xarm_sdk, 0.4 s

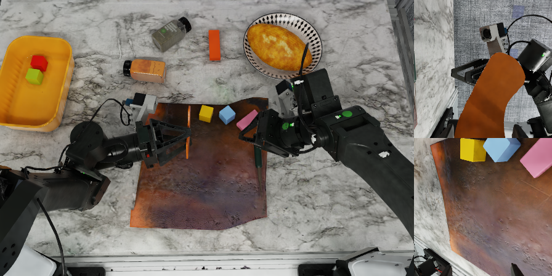R 283 -108 126, 16 62 -76, -13 -76 -64, 45. L 272 32 164, 21 -98 -1, 4 0 100, 47. Camera 4 3 863, 36 -2 -93, -1 -100 2
right.set_servo_cartesian([282.6, -107.5, 126.1, -139.9, -2.5, -11.7])
right.set_gripper_position(415)
left.set_servo_cartesian([272.1, 31.8, 164.0, 90.6, 2.0, 12.3])
left.set_gripper_position(434)

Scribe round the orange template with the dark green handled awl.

right.set_servo_cartesian([252.1, -151.6, 98.4, -171.4, 9.6, -3.9])
right.set_gripper_position(425)
left.set_servo_cartesian([272.0, 31.9, 163.9, 90.6, 2.0, 12.3])
left.set_gripper_position(31)
